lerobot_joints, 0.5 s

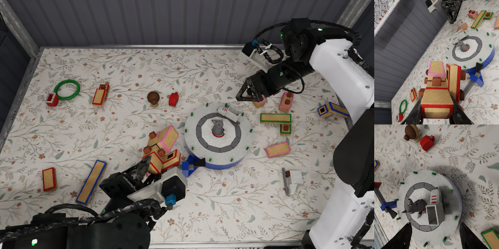R joints 5 116 104 -70 -35 -30, 411 -174 153, 8 59 -80, 62 -66 -42, 61. L joints -82 55 45 -27 -54 14, 167 63 248, 86 -37 -35, -51 -55 -67, 31. Camera 3 4 709, 49 -2 -87, -1 -100 2
{"right_j1.pos": 4.8, "right_j2.pos": 116.4, "right_j3.pos": 104.4, "right_j4.pos": -69.7, "right_j5.pos": -35.2, "right_j6.pos": -29.7, "right_grip.pos": 66, "left_j1.pos": -82.4, "left_j2.pos": 55.3, "left_j3.pos": 45.3, "left_j4.pos": -26.9, "left_j5.pos": -53.6, "left_j6.pos": 14.1, "left_grip.pos": 33}

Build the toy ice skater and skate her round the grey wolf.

{"right_j1.pos": 0.2, "right_j2.pos": 118.6, "right_j3.pos": 101.9, "right_j4.pos": -70.2, "right_j5.pos": -20.0, "right_j6.pos": -58.5, "right_grip.pos": 65, "left_j1.pos": -83.4, "left_j2.pos": 55.6, "left_j3.pos": 45.9, "left_j4.pos": -24.3, "left_j5.pos": -53.3, "left_j6.pos": 13.4, "left_grip.pos": 0}
